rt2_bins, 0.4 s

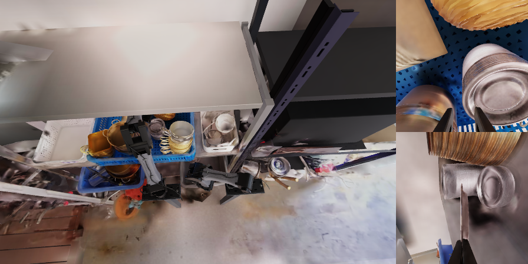R 244 31 -302, 93 16 -33, -32 -12 -94, 2. L 387 306 136, -1 0 -100, -34 -94 0, 26. Camera -148 40 1003, 46 -3 -89, -6 -100 0

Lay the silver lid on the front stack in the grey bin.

0 140 130 125 137 126 124 255 128 128 128 128 128 128 183
